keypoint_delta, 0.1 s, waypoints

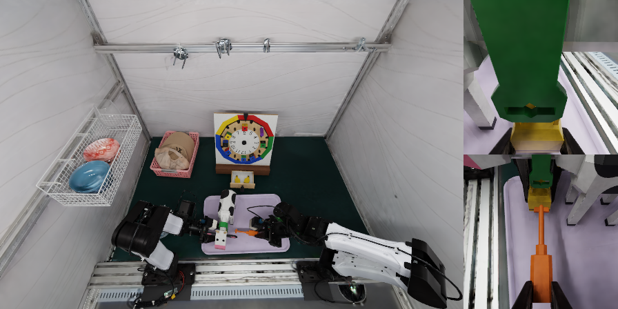R 104 774 238, -70 71 10, 13 -2 99, 19. L -42 833 256, 96 24 -13, -14 0 -99, 37. Camera 881, 0 77 64, 100 0 0

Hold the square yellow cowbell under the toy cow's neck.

R499500499502499513500500490 L500477500502501510499501490
